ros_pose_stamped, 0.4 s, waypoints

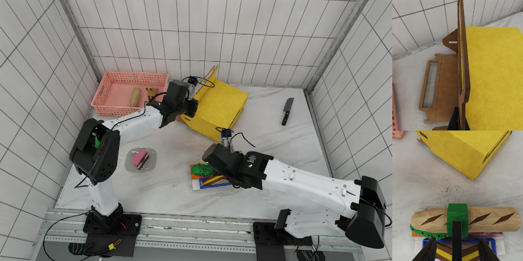R 209 -80 165, 65 12 -75, 17 -99 -1, 45. L 460 40 175, 73 -38 -57, -46 -89 0, 2. Camera -145 0 856, 56 3 -83, 5 -100 1
right_pose: {position: {x: 0.2092, y: -0.0795, z: 0.1653}, orientation: {x: -0.934, y: -0.076, z: -0.349, w: 0.035}}
right_gripper: {position: 0.0448}
left_pose: {position: {x: 0.4598, y: 0.0402, z: 0.1750}, orientation: {x: 0.860, y: -0.210, z: 0.452, w: 0.109}}
left_gripper: {position: 0.0025}

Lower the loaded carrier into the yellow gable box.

right_pose: {position: {x: 0.2233, y: -0.0746, z: 0.1534}, orientation: {x: -0.931, y: -0.084, z: -0.354, w: 0.029}}
right_gripper: {position: 0.0454}
left_pose: {position: {x: 0.4598, y: 0.0403, z: 0.1752}, orientation: {x: 0.860, y: -0.211, z: 0.451, w: 0.108}}
left_gripper: {position: 0.0000}
